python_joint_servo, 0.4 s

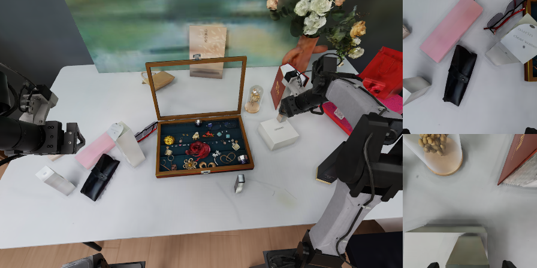R joints -13 114 97 -47 -14 -26, 482 -349 124, 47 15 -87, 28 -96 -1, 53. L joints 13 76 96 -83 7 12, 277 325 292, 45 -1 -89, -1 -100 0, 92. Camera -13 0 696, 58 -3 -82, -7 -100 -2
right.servo_j([-0.230, 1.987, 1.693, -0.814, -0.239, -0.459])
right.gripper.move(0.053)
left.servo_j([0.221, 1.334, 1.680, -1.444, 0.121, 0.204])
left.gripper.move(0.092)

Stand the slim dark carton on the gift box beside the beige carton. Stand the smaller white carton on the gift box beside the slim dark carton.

right.servo_j([-0.224, 1.849, 1.715, -0.977, -0.227, -0.433])
left.servo_j([0.287, 1.278, 1.573, -1.367, 0.115, 0.187])
